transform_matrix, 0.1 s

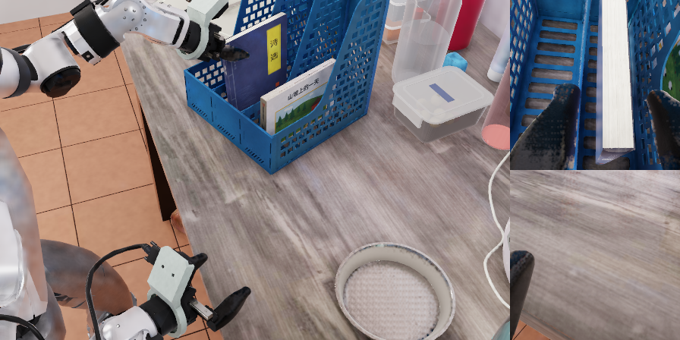R 247 -112 41, 95 23 -22, 26 -96 12, 78. L 455 206 165, 81 7 -58, 17 -98 12, 38. Camera 68 -498 706, 36 59 -72, 86 -52 0
right matrix: 0.178 0.265 0.948 0.247 0.174 -0.956 0.235 -0.112 0.969 0.123 -0.216 0.041; gripper: 0.078
left matrix: 0.555 0.172 0.814 0.455 0.194 -0.978 0.074 0.206 0.809 0.116 -0.577 0.165; gripper: 0.038

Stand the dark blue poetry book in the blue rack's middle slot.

right matrix: 0.178 0.265 0.948 0.247 0.174 -0.956 0.234 -0.112 0.968 0.123 -0.217 0.041; gripper: 0.077
left matrix: 0.544 0.171 0.822 0.452 0.194 -0.978 0.075 0.204 0.816 0.119 -0.565 0.167; gripper: 0.046
